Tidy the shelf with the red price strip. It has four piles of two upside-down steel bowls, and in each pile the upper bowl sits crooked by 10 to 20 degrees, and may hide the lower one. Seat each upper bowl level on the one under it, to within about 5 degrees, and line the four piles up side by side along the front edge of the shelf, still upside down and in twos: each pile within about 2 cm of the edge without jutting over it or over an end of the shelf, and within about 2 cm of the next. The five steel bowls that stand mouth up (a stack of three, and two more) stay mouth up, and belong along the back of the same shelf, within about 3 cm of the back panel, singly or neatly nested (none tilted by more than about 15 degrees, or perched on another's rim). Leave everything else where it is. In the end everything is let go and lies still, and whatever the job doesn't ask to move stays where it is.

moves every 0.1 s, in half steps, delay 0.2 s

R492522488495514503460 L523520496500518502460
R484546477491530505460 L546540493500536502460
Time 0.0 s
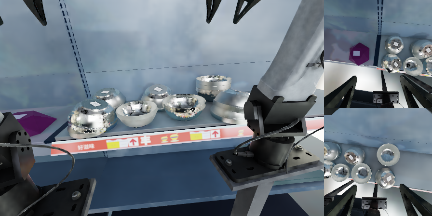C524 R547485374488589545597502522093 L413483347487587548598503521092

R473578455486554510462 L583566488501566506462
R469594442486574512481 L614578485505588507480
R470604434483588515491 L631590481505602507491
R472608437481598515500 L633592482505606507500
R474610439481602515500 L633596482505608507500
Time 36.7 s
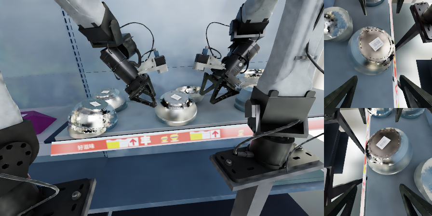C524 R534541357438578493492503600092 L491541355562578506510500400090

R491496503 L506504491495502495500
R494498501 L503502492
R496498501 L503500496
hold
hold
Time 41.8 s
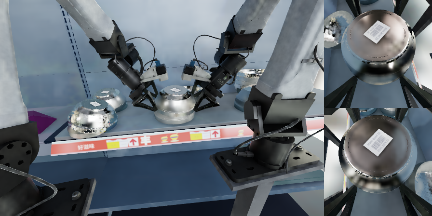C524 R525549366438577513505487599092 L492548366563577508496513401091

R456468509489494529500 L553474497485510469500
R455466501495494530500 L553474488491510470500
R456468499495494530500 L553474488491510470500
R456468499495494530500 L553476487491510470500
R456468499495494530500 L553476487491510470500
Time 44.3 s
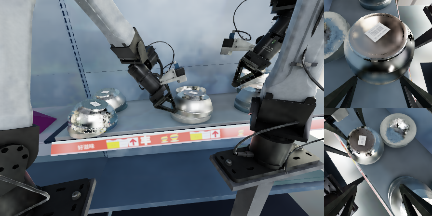C524 R562528360458587525558504582092 L510551365565576505507501400091

R564472490494508489500 L589526513491492505500
R539492494495500491500 L581526513493492505500
R521500493495496493500 L561528512493492505500
R519498495495498495500 L545532510493492505500
R519498497495498495500 L523532506493494505500
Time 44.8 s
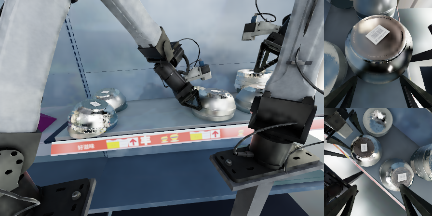C524 R575520359468590530569500572092 L530551367566575505507500400091

R519498497495500495500 L508534503495494507500
R515500496 L498536502495496507500
R509500495 L496536501495496507500
R504500499 L496536501495498505500
L496536501495498505500
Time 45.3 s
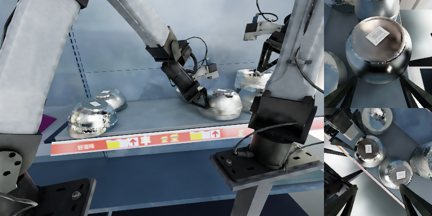C524 R577519359470591528569500573092 L535550368566575505509499400091

L496534501495498505500
L496526499495498505500
L498504502
L500494502
L502492502
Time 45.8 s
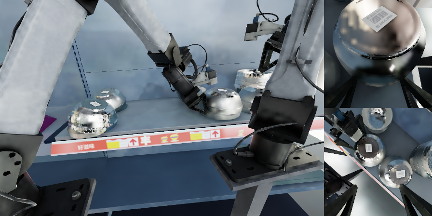C524 R578519359470591528568500573092 L534556368563578504511497401091

L502492502
L502492502
L500494500
hold
hold
L500496500
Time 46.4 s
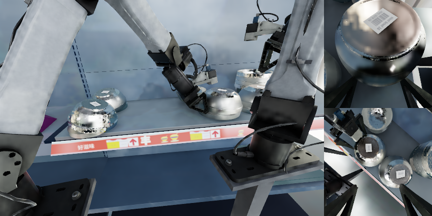C524 R578519359470591527568500573092 L535555368563577504511497401091

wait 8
L488490498
L476486498
R469506501502490502500 L463464494
R441512502501482506500 L451444492
R391520500500468510500 L439404490
R356526498502458512500 L436374485503500496500
R340526498504454513500 L419364485505496495500
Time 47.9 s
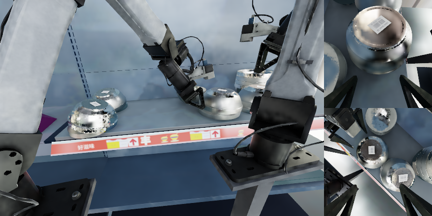C524 R572521359467591524564503577092 L530549367562578504512495401091

R338528497504456515500 L407364487509492493500
R339530493499458516500 L377408482509490493500
R339530491497458516500 L357456472507490497500
R340530489495460515500 L339504459498490500500
R342532488493460517500 L339520457496492501500
